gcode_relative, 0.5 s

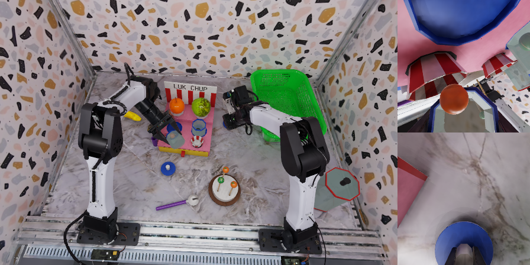R 462 -118 28, 41 17 -90, 42 -90 2, 15. L 334 112 100, -39 -64 -67, 50 -75 43, 54. Camera -102 14 843, 53 0 -85, 4 -100 2

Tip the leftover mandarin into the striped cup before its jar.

T1 G91 G1 X0.0 Y0.0 Z0.0 A0.0 B0.0 C0.0 S7.2
T2 G91 G1 X-0.2 Y0.3 Z0.5 A-0.2 B0.2 C-0.1 S48.1
